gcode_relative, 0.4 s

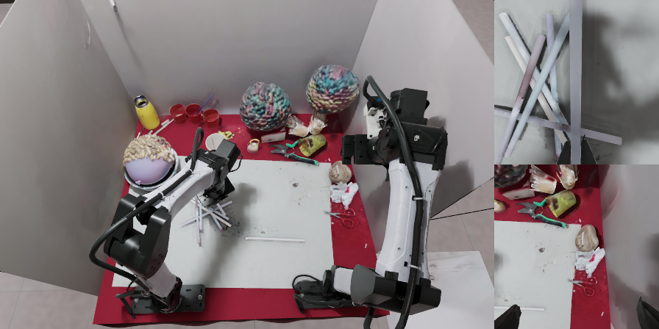R 281 -279 307, 48 -1 -88, -2 -100 0, 92. L 271 101 67, 8 7 -99, 52 -86 -2, 7. Camera -96 5 931, 49 -1 -87, -3 -100 -1

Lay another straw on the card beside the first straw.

T2 G91 G1 X-2.0 Y-33.0 Z-0.6 A-0.1 B-0.8 C-24.8 S2.0
